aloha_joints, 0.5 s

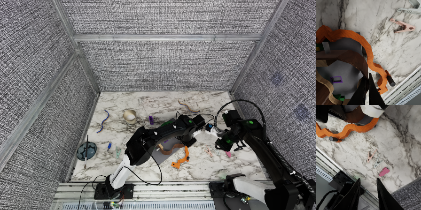R joints 8 67 60 -76 -6 -41, 190 -257 157, 11 13 -99, 76 -65 0, 33. L joints -59 127 110 -64 2 -3, 237 -98 83, 6 -15 -99, -83 -56 4, 4. Camera -127 75 880, 64 -1 -77, -1 -100 0
[-1.024, 2.208, 1.916, -1.115, 0.031, -0.060, 0.04, 0.142, 1.163, 1.051, -1.328, -0.102, -0.716, 0.36]

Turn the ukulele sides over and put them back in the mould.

[-1.017, 2.217, 1.836, -1.023, 0.035, -0.060, 0.00, 0.142, 1.163, 1.051, -1.328, -0.102, -0.716, 0.37]
